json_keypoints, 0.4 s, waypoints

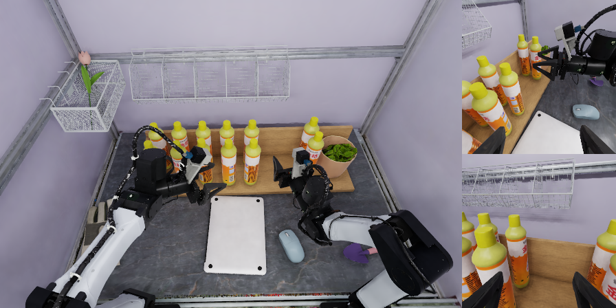R 417 -126 227, 96 26 5, 27 -96 -2, 73. L 303 93 291, 42 -86 -29, -90 -44 1, 76. Camera -118 55 898, 64 -1 -77, -1 -100 0
{"right": {"points": [301.9, -158.2, 221.6, 405.1, -81.6, 228.1, 429.8, -171.4, 226.2]}, "left": {"points": [252.9, 196.1, 325.7, 260.2, 71.7, 291.6, 346.2, 113.8, 290.8]}}

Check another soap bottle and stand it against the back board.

{"right": {"points": [290.7, -101.5, 194.4, 379.3, -9.4, 178.7, 418.4, -94.2, 179.4]}, "left": {"points": [252.9, 196.1, 325.5, 259.9, 71.6, 291.5, 346.4, 113.9, 290.6]}}
